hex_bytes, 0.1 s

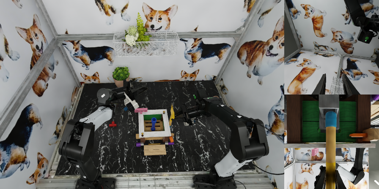R 165 715 429, -90 42 -5, 5 -1 -100, 15. L 4 510 476, 96 -25 9, 25 97 1, 28. Camera 891, -1 76 64, 100 1 0

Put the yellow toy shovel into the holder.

7FC7FF7FD7FA809802FFF800800800800800800B33
